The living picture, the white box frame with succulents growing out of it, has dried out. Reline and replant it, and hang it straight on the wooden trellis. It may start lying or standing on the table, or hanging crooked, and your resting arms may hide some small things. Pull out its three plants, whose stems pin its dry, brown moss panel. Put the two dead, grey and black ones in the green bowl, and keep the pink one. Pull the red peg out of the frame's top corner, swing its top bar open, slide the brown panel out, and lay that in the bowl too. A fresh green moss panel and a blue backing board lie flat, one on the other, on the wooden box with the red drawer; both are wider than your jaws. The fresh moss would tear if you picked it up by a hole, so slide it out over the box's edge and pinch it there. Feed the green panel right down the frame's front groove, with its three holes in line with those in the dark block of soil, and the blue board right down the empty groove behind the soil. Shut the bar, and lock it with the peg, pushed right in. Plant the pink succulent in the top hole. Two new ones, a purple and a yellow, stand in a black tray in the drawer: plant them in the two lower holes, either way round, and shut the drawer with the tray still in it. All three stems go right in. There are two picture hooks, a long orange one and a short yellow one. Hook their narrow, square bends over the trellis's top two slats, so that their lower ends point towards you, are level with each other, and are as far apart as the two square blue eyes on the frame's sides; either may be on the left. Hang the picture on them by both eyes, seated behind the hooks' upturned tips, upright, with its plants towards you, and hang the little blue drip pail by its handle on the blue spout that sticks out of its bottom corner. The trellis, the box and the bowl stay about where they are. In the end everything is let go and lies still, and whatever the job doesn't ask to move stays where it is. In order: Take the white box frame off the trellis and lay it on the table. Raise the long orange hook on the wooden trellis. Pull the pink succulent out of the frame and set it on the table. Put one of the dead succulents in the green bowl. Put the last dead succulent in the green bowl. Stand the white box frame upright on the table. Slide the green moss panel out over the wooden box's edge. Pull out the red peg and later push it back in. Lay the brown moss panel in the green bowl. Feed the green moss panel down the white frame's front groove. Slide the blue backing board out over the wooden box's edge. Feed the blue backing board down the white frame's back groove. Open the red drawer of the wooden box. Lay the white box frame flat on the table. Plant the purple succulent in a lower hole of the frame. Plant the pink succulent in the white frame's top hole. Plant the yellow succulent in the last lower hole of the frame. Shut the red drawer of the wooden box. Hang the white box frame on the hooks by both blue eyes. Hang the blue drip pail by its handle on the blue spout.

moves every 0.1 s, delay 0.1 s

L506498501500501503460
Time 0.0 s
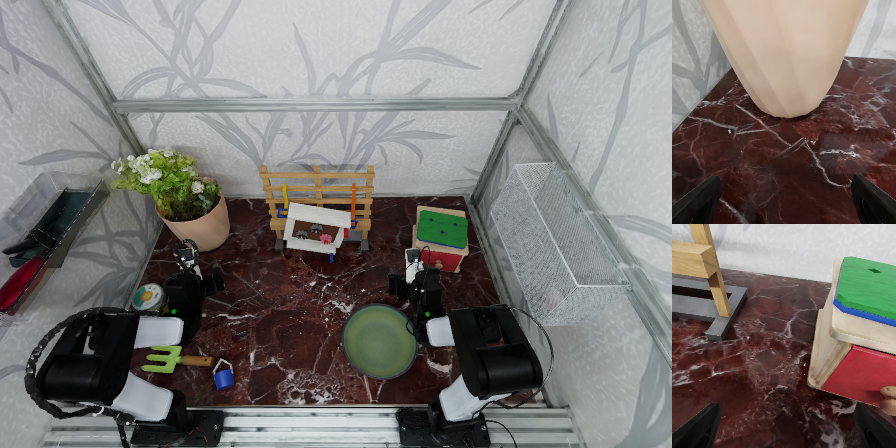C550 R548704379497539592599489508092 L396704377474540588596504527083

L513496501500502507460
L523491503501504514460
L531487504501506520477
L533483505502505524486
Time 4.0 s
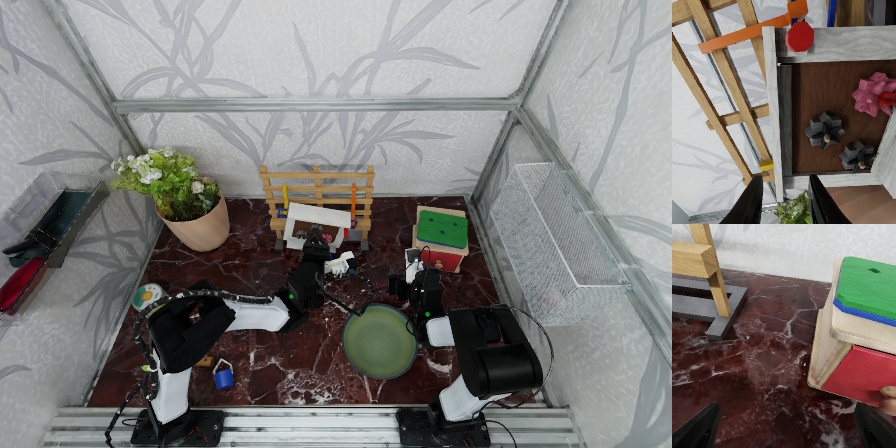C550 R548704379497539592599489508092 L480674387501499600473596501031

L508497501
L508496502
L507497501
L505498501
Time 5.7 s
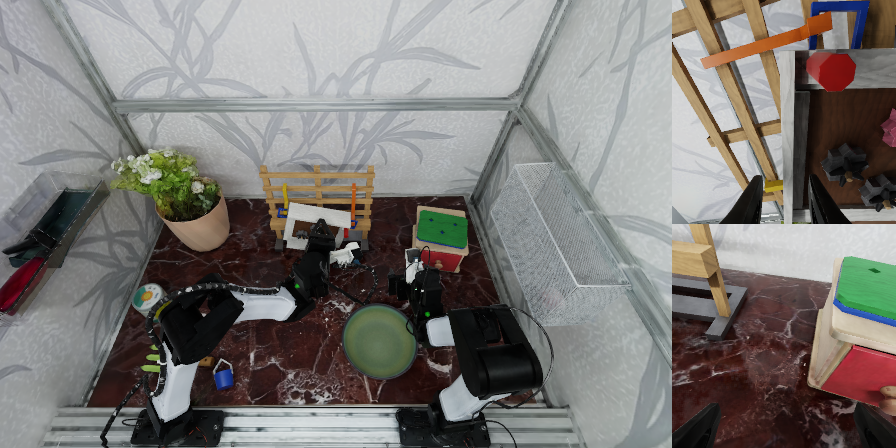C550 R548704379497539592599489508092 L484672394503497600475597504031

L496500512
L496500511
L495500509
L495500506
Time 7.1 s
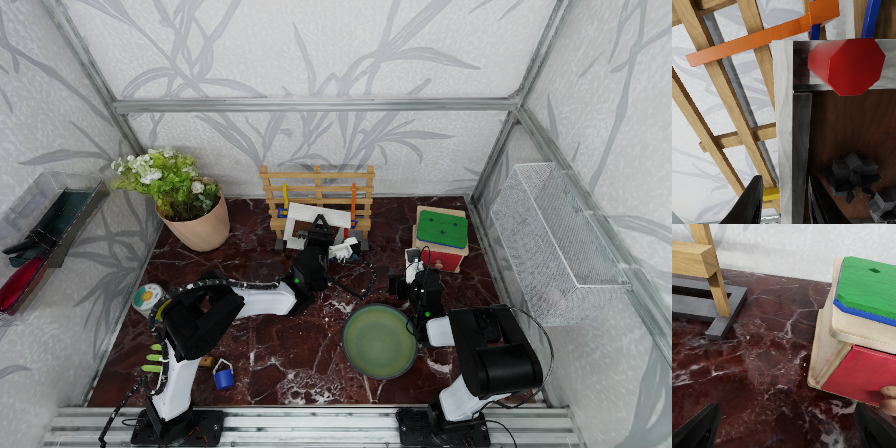C550 R548704379497540592599489508092 L483672398502497600475597503012

L500500500501500499489
L500500500501500500494
L500500500500500500494
L500500500500500500494
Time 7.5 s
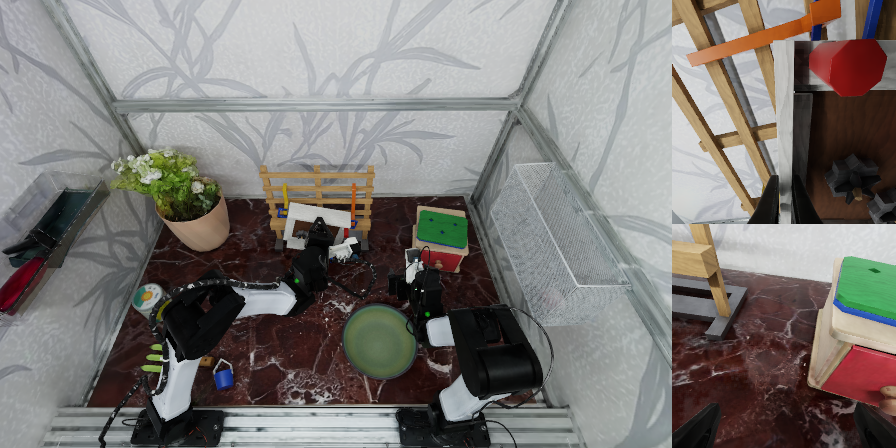C550 R548704379497540592599489508092 L483672398502496600475597504007

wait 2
L502496499
L505493498
L506490497
L507487497
L505487498
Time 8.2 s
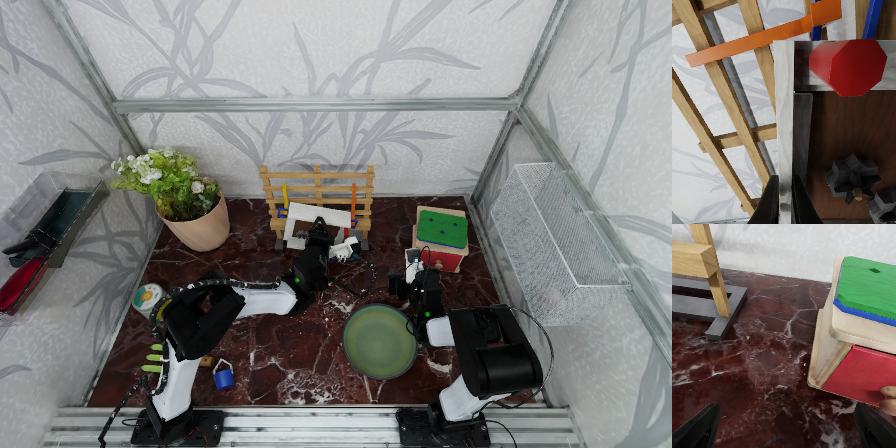C550 R548704379497540592599489508092 L483672398502497600475597503007

L504487498
L503488497
L502488497
L502488497
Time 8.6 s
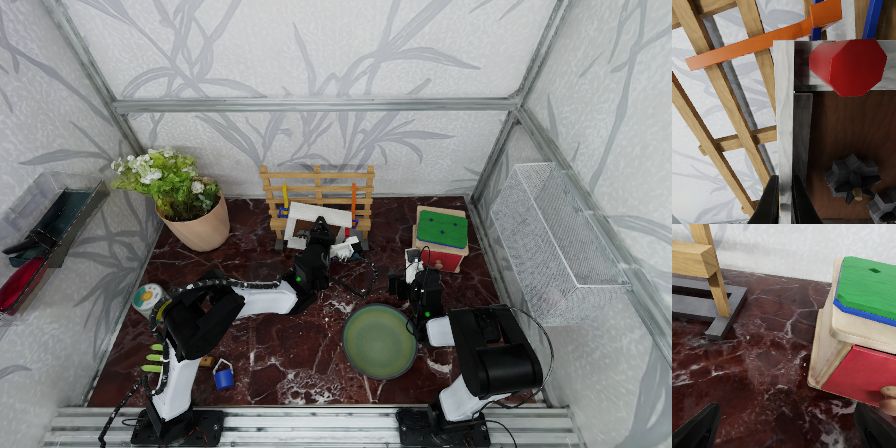C550 R548704379497540592599489508092 L484672398502498600475597502007

L502488497
L502489497
L501489497
L501489498
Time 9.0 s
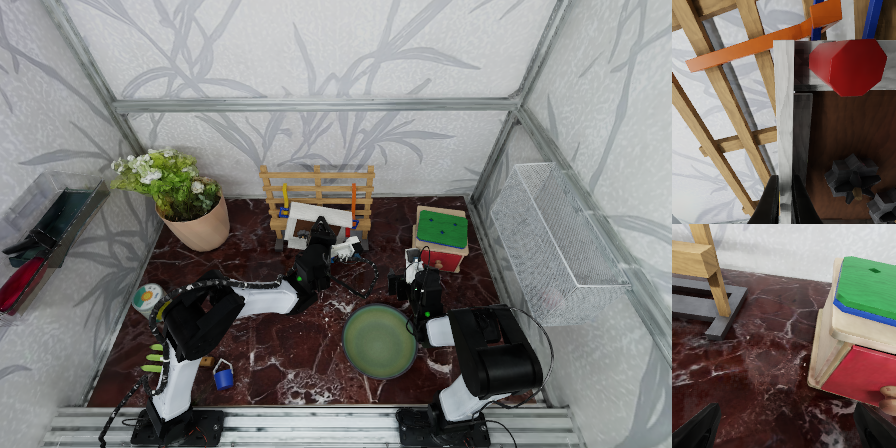C550 R548704379497540592599489508092 L484672398501498600474597502007

L500490499
L499490499
L499490499
L499490499
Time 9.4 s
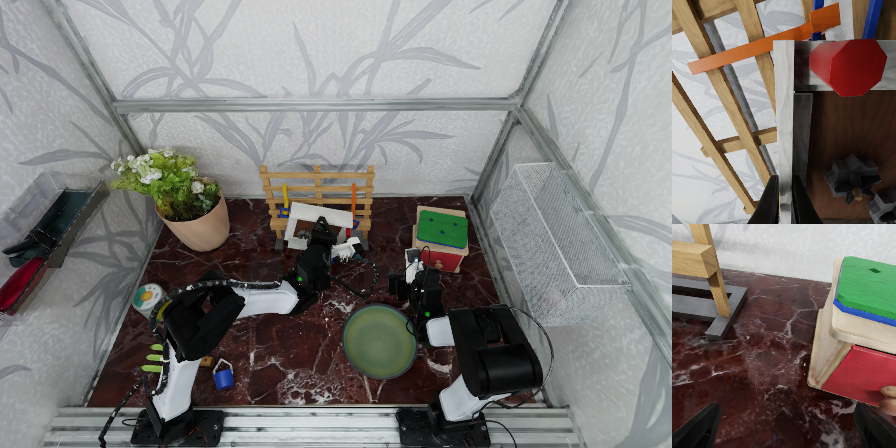C550 R548704379497540592599489508092 L484672398502499600473596502007

L499491499502501498494
L499492500502501497494
L499493500502501497494
L499495500502501497494
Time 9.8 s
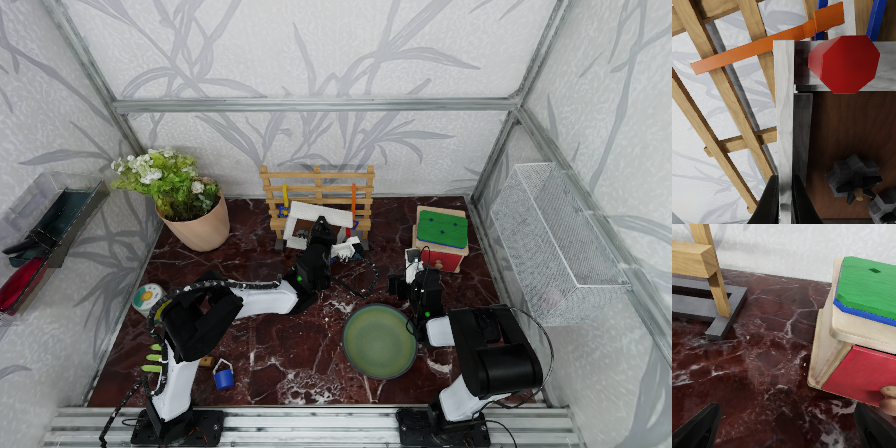C550 R548704379497540592599489508092 L484671398502499600472596502007

L499495500502500497494
L499495500502500497494
L499496500502500497494
L499496500502500497494
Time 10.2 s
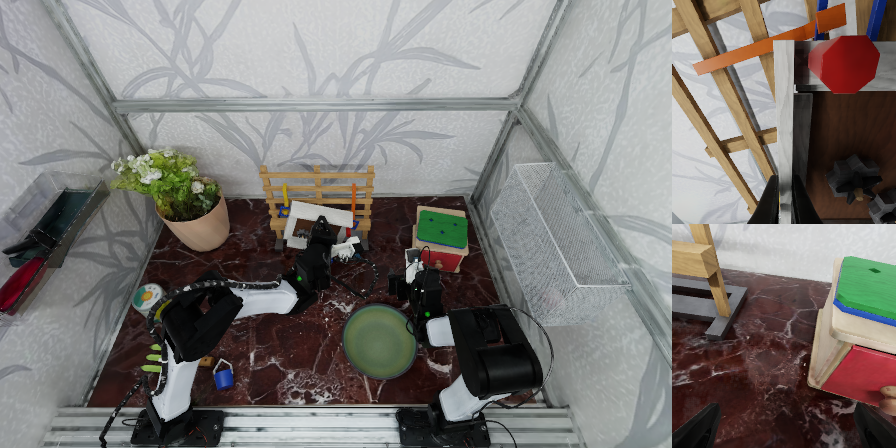C550 R548704379497540592599489508092 L485671398502498600473596502007

L499497500
hold
hold
hold
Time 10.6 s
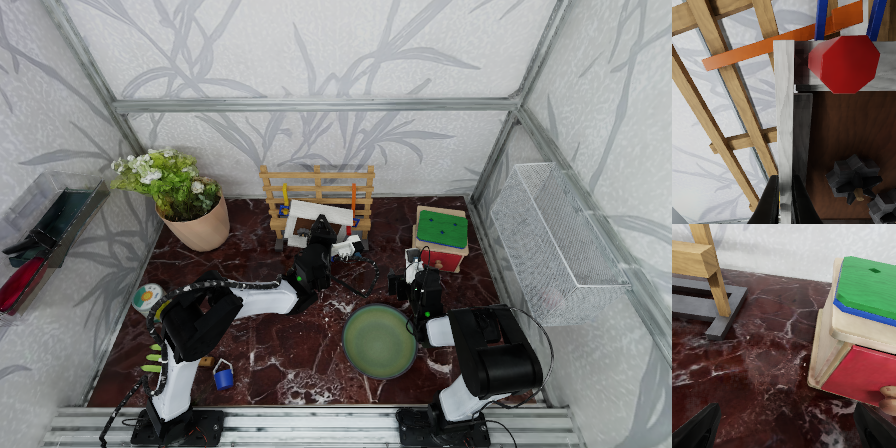C550 R548704379497540592599489508092 L485669398502496600475597504007

hold
L500502500
L500502500
L500502500
L500502500
L500502500
hold
L499502497
L499501494
L499500491
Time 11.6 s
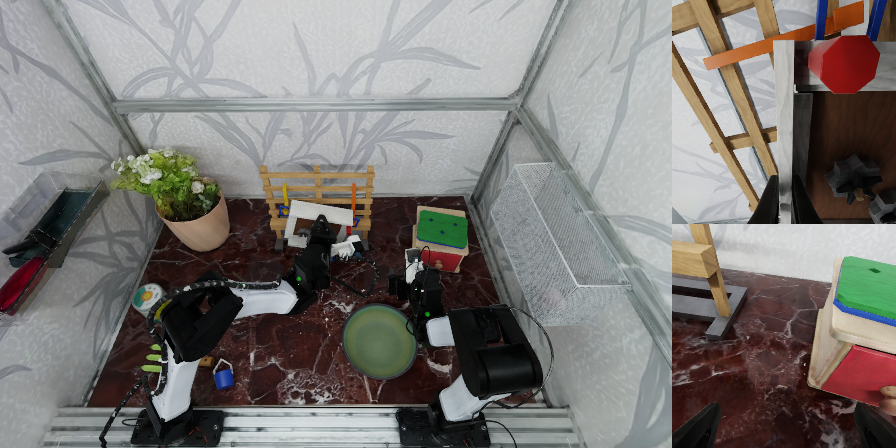C550 R548704379497540592599489508092 L484670397502497600475597503007

L499498490
L500496488501499499494
L500496487
L499497488
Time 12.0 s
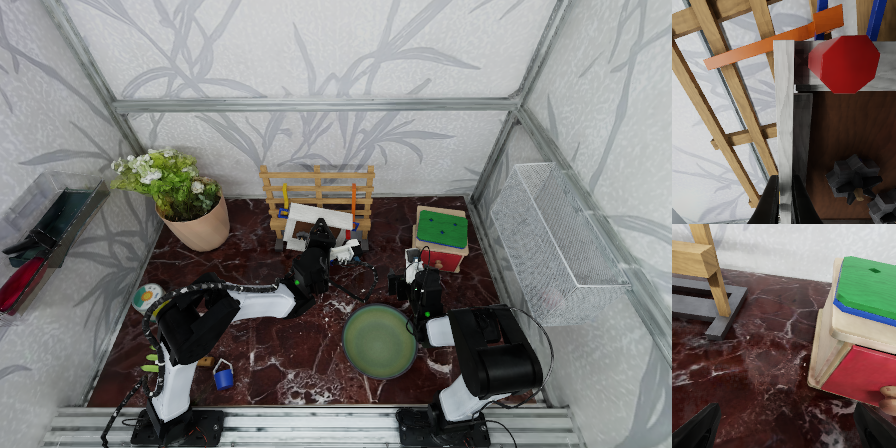C550 R548704379497540592599489508092 L484670394504497600475597504007

L499499489
L499500489
L500502491
L501503490
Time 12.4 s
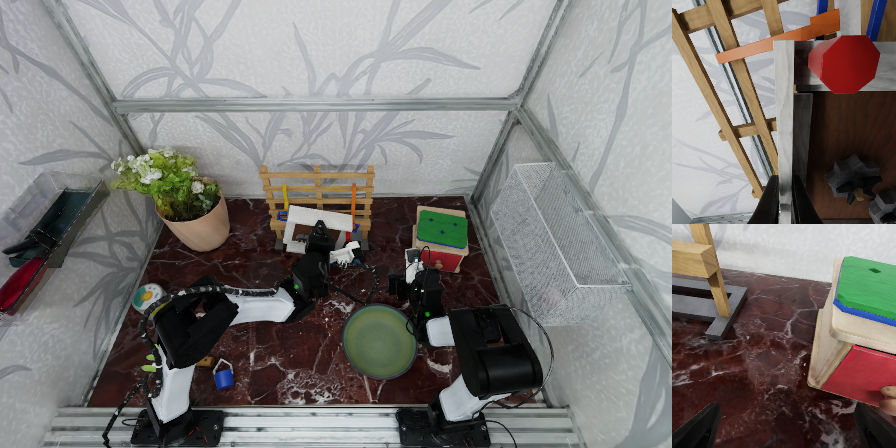C550 R548704379497540592599489508092 L483669392502496600477597505007

L503503488
L504503489
L505504490499501503494
L507504491498502503494
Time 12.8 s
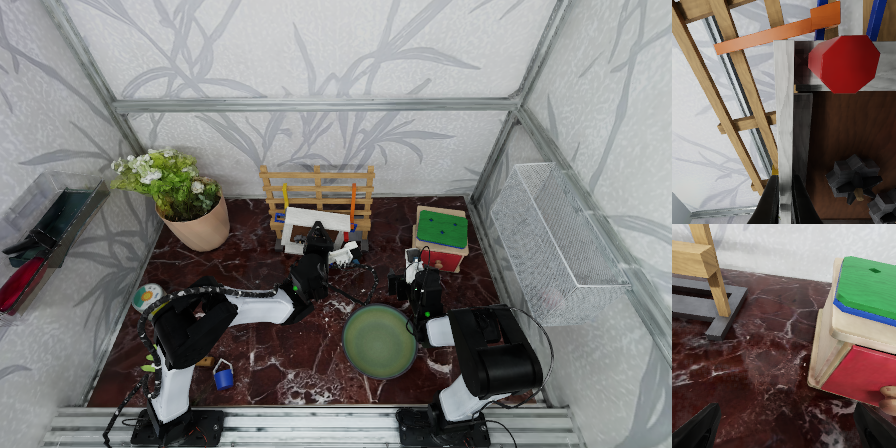C550 R548704379497540592599489508092 L482669391500495600477597505007

L507504491498502503494
L508504492498502503494
L508504492498502503494
L508505493498502503494
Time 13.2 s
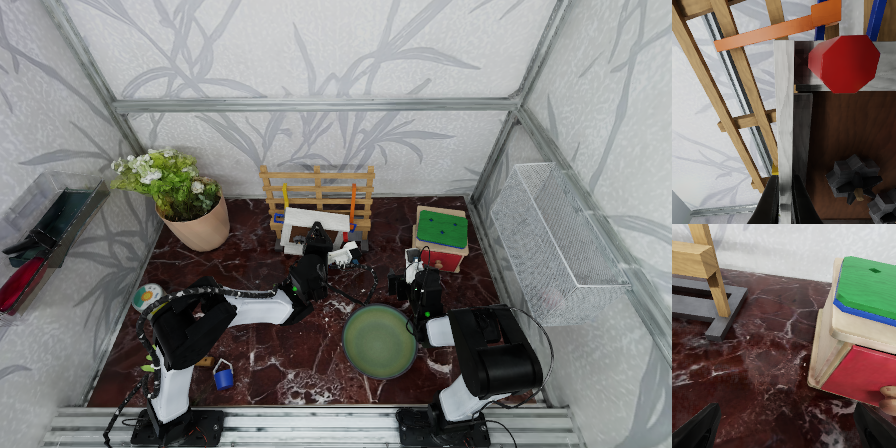C550 R548704379497540592599489508092 L482668390499495600477597504007

L508505494499503503494
L508505496499503503494
L507505497499503502494
L507505498499503502494
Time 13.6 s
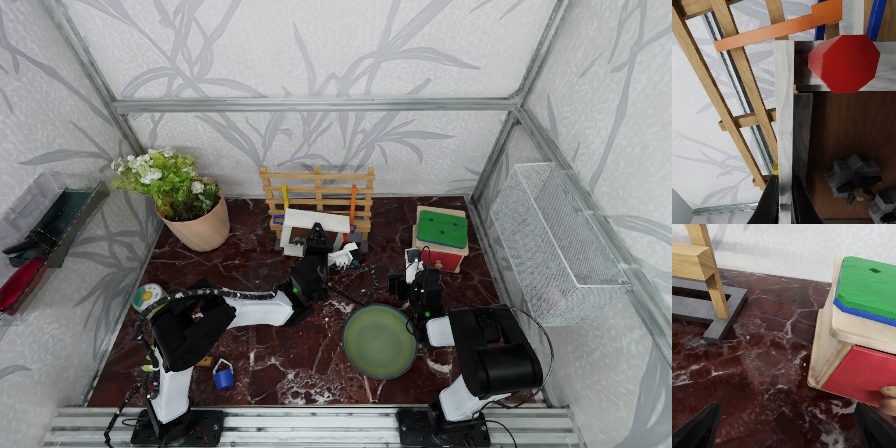C550 R548704379497540592599489508092 L482668389499496600476597504007

L507505498499503502494
L507505498499503502494
L507505499499503502494
L507505499499503502494
L507505499499503502494
L506505499499503502494
L506504499499503502494
L506504499499503502494
L506505499499503502494
L506505499499503502494
L506504499499503501494
L506504499
L505503502
L504502505499502502494
L504502507
L504498508
L504495509
L504495509
L503496508
L502496508
L501496508
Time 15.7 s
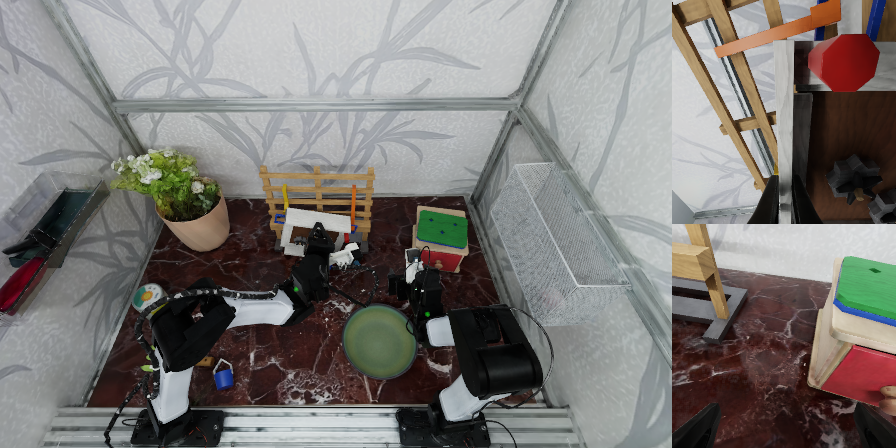C550 R548704379497540592599489508092 L483668390500496600475597504007

L501496507
L501496507
L500496507
L498497506
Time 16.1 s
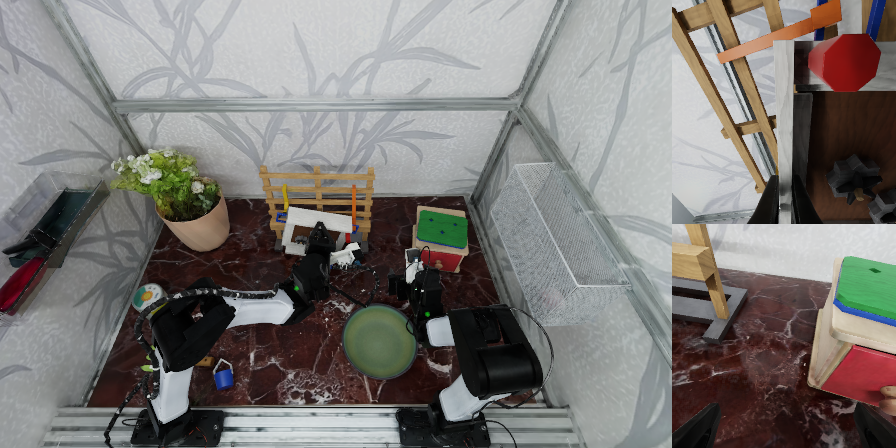C550 R548704379497540592599489508092 L484668390502497600474597504007

L496498505
L494498504
L493498503501497499494
L493498502501497499494
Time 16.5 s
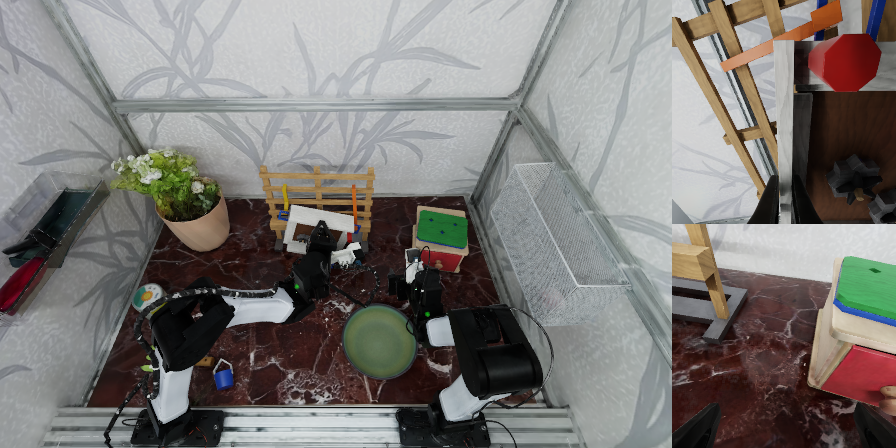C550 R548704379497540592599489508092 L485668391504497600474596504007

L493498502501497498494
L494498502501497498494
L494498502501497499494
L494499502501497499494
L494498502501497499494
L495498501501497498494
L495498501501497498494
L496498501
L497499501
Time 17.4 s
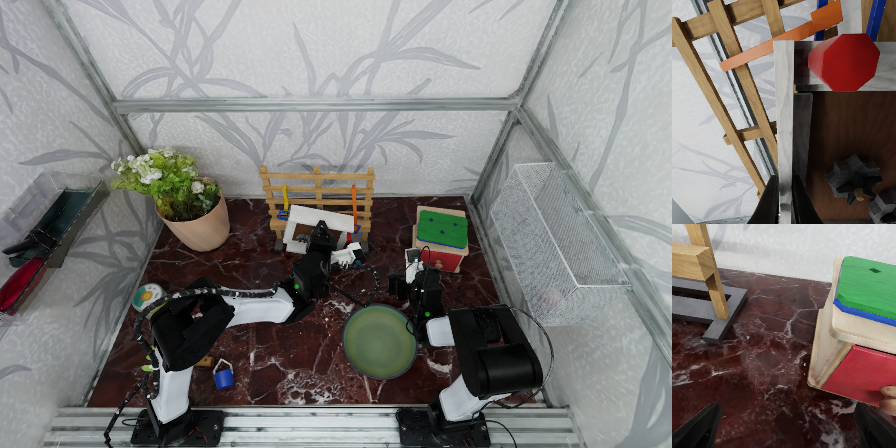C550 R548704379497540592599489508092 L485668391504497600474596504007

L498498500
L499498500
L499499501
hold
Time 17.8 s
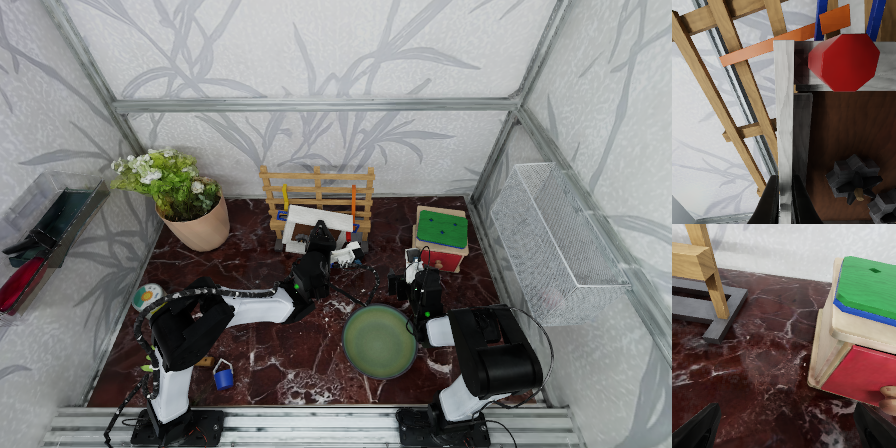C550 R548704379497540592599489508092 L484667391502496600474597504007

hold
hold
L502502500
L501502500
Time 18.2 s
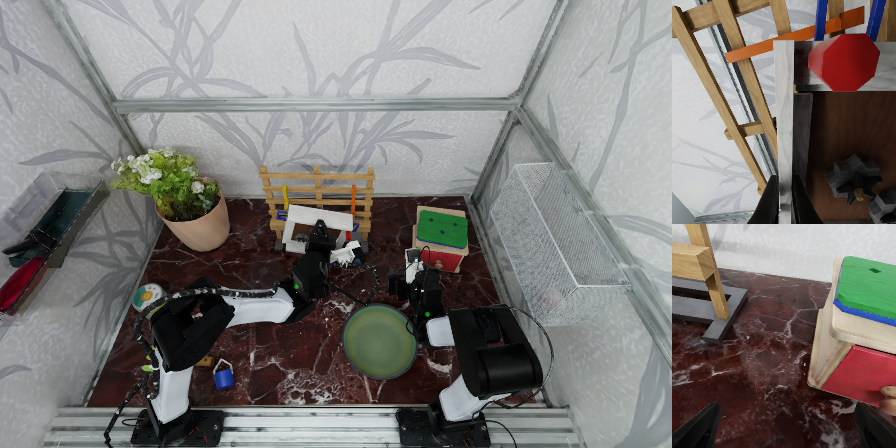C550 R548704379497540592599489508092 L484667391502496600475597505007

L501502500
L500502501
L502502490
L503501480499501500494
L499499469495500500494
L495498460491500500494
R497496499500500504460 L489490464484499499494
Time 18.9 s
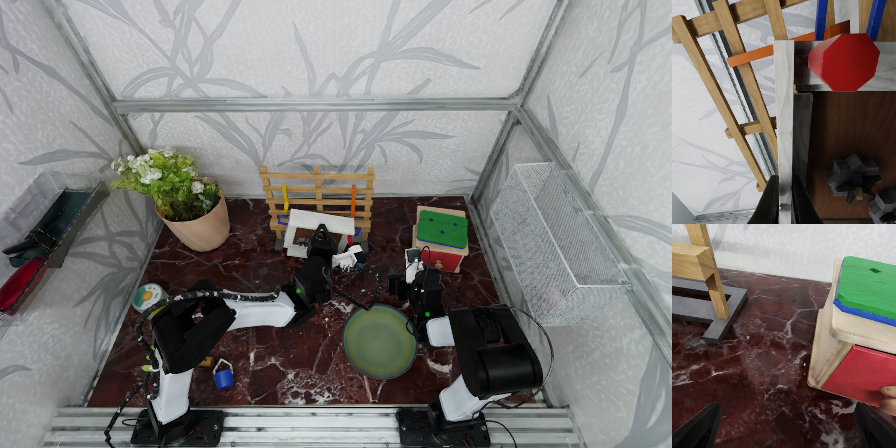C550 R548704379497540592599489508083 L486668383503501600475597500007

R494492498500500508460 L482483474480497498494
R489484496499500515464 L477488483476495498494
R484475494500501522485 L475498487472494499494
R480470494500501527492 L475514486470494502494
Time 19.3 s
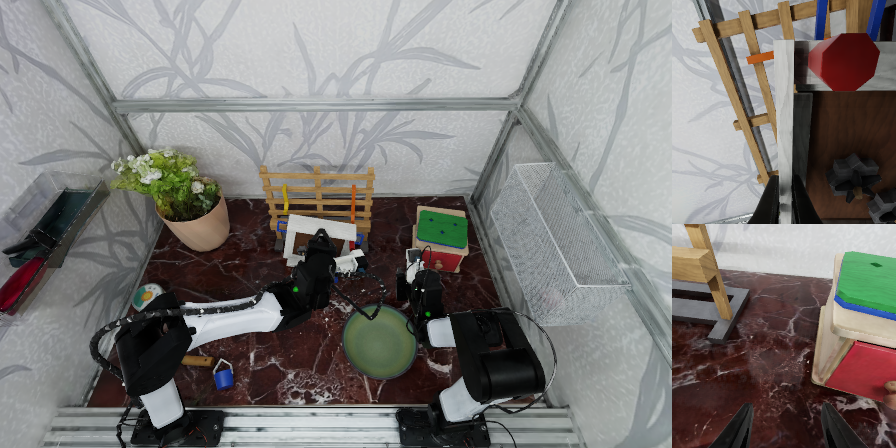C550 R547702378494540592600498507038 L485660379503515599483597485007

R478471495499501529500 L473526483468495504494
R478475496497500530500 L471533480467495504494
R478474498497501531500 L470534478467495504494
R478473500498501532500 L470531477468494503494
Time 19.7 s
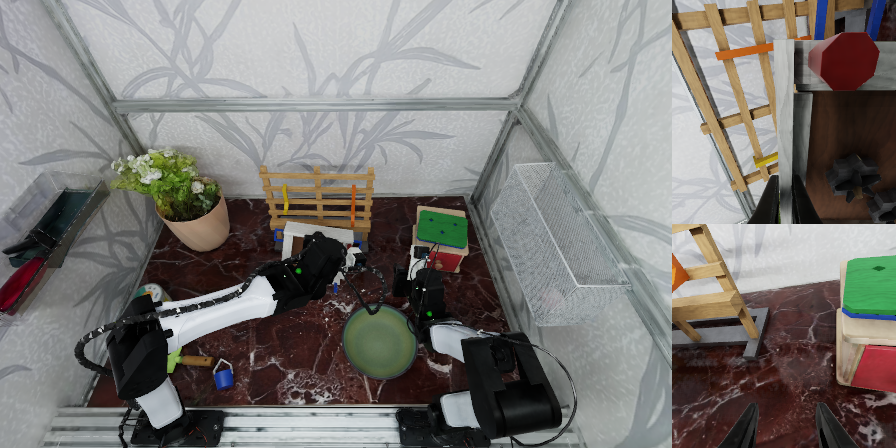C550 R542695376485538591597525506038 L483665376502542591485590459007

R477472501498501532500 L470531477468494503494
R478473503499501532500 L471534477468495504494
R477473505499501532500 L472540477467495505494
R477473507500501532500 L471543475466496506494
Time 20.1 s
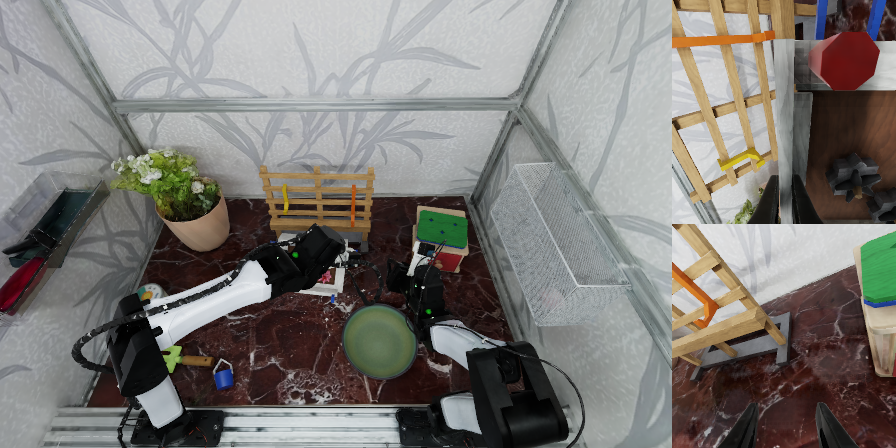C550 R536691376477535591586551502038 L479668373503563578491578438007

R476473510501501532500 L472542473466496506494
R476473514502501532500 L472538472466497506494
R475476517502501532500 L472535471466497506494
R475477519502501532500 L472537470466497505494
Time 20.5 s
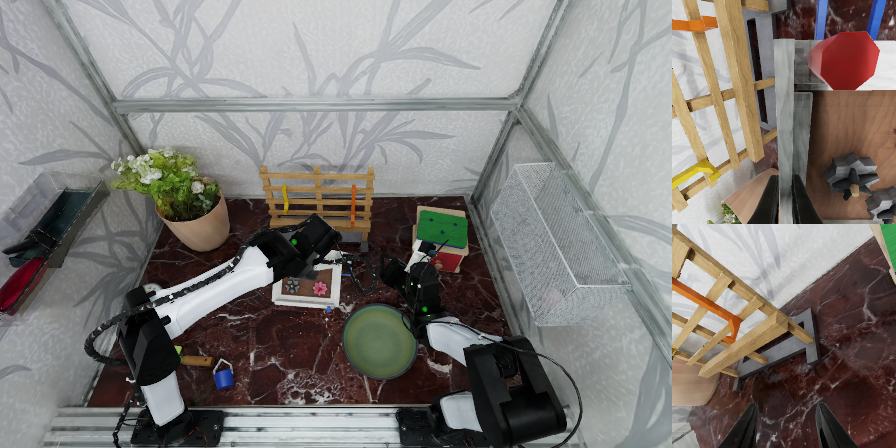C550 R530688378470531590568573498038 L476676371503581559494559419007

R474476520503501532500 L471541467465497506494
R474476522504502533500 L471548465464498506494
R474477523505502533500 L472552463463498506494
R475478523505502532500 L473555462464498505494
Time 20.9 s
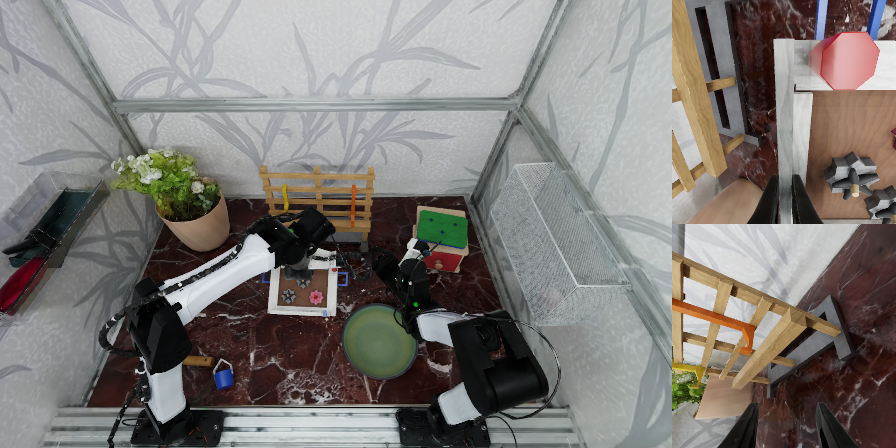C550 R522689384464524590545589495038 L472686368503593538497538407007

R476478523505502530500 L474555462465499504494
R482476519506503525500 L476545462470499505494
R486476517506503521500 L477544462473500506494
R489479514506503518500 L478542462475501507494
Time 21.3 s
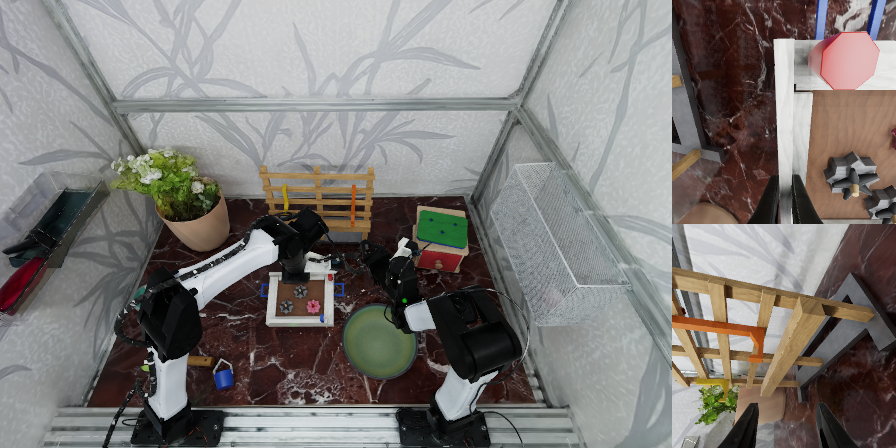C550 R516688389461515591523597494038 L470696367505598521501521402007

R490482514505502516500 L479540463477502507494
R492485511504502513500 L478535465479501507494
R493486509504502511500 L478531466481501507494
R493486508504502509500 L479527466482501507494
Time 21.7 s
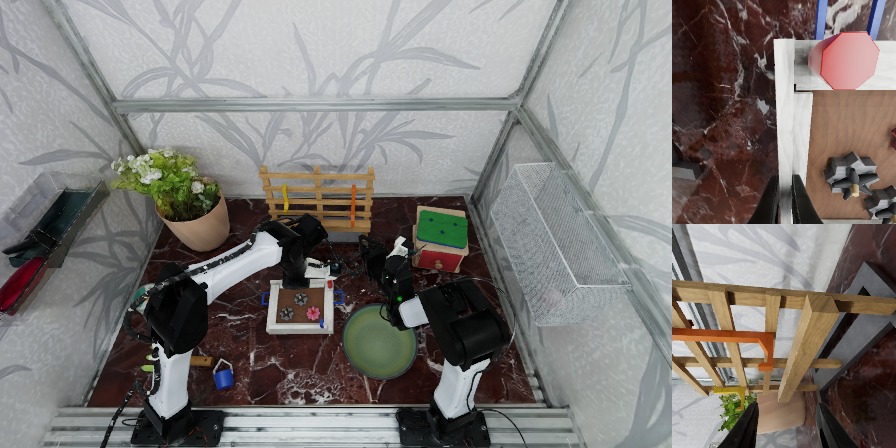C550 R514687391461510591512599494038 L470703366506599515501515401007

R493487508504501508500 L479526466483502507494
R494489508503501507500 L479526466483501508494
R496489506503501506500 L478524466483501508494
R495490506503501505500 L478524466483501508494
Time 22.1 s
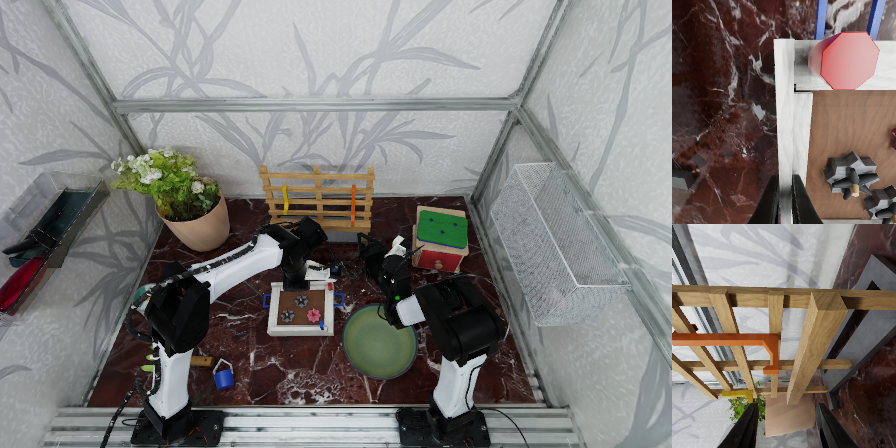C550 R513686393461508592507600494038 L470706366506599515501515401007

R495491506503501505500 L477524466483501508494
R494491506503501505500 L477526466483501508494
R495491505503501504500 L477525466483501508494
R496491504503501503500 L478524466484501508494
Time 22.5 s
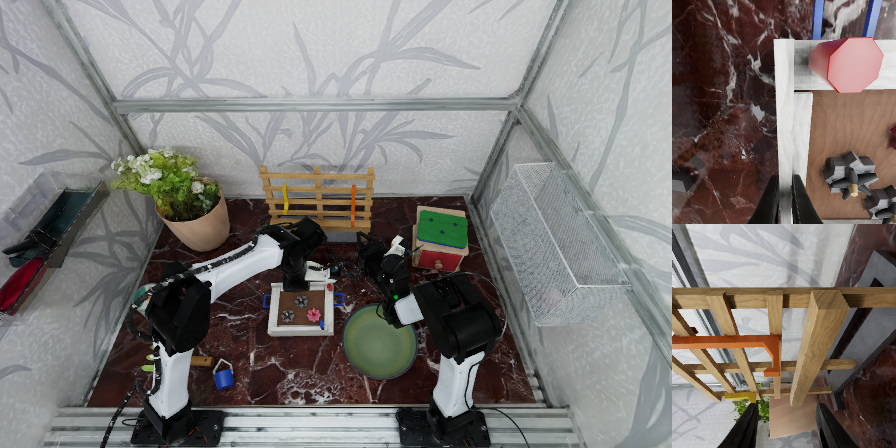C550 R512686393461507592504600494038 L470706366507599514500514401007

R497490504504501503500 L478524466484501509494
R498491504503501502500 L478524466484501509494
R497491504503501502500 L478524466483501509494
R498492503503501501500 L478523466484501509494
